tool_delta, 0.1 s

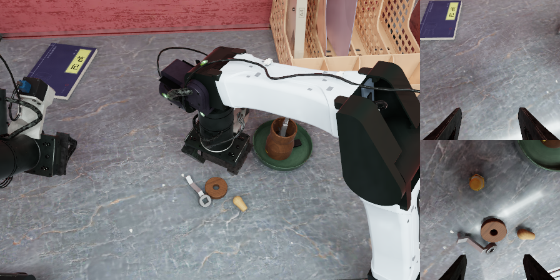R 16 632 372, 4 100 -2, 88 -4 -47, 62. L -275 550 368, 14 72 67, 98 0 -20, 64. Camera 714, 0 83 56, 100 0 0

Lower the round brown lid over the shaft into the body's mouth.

R489498509503499501501 L500500500500500500499
